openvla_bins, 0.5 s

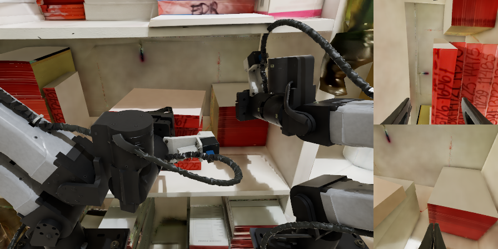R 142 -65 562, -24 -24 94, 97 -13 21, 3. L -38 1 460, 23 -47 86, 6 88 47, 66. Camera 424, -1 -87 -49

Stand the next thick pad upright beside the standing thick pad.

128 128 128 128 128 128 10 134 134 132 130 120 137 181
